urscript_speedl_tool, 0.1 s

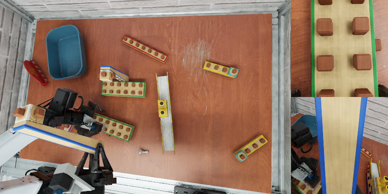R -213 423 -100, -17 35 92, 95 -18 24, 31. L -319 676 -38, 48 86 -14, -32 3 -95, 93. Camera 696, -16 98 10, 99 17 0

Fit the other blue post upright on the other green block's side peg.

speedl(in_tool([0.000, 0.000, 0.000, 0.00, 0.00, 0.00]), a=5) # right
rq_move(255) # right
speedl(in_tool([0.000, 0.000, 0.000, -0.02, -0.01, -0.01]), a=5) # left
rq_move(1) # left
